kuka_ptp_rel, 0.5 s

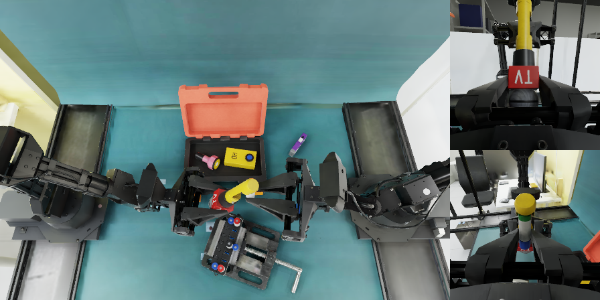R joints 20 -23 38 76 -29 -69, -51 -51 346, 15 98 -13, 99 -15 -3, 15. L joints -4 4 49 3 -72 -4, -45 6 275, -11 -94 33, -99 13 3, 40. Camera -202 -7 873, 42 1 -91, 0 -100 -2

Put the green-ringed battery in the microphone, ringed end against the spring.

R: PTP_REL {A1 -0.11, A2 2.32, A3 3.42, A4 -25.93, A5 -9.89, A6 24.68}
R: GRIP(0.0)
L: PTP_REL {A1 -0.10, A2 0.79, A3 0.63, A4 -0.28, A5 0.41, A6 0.24}
L: GRIP(0.0)
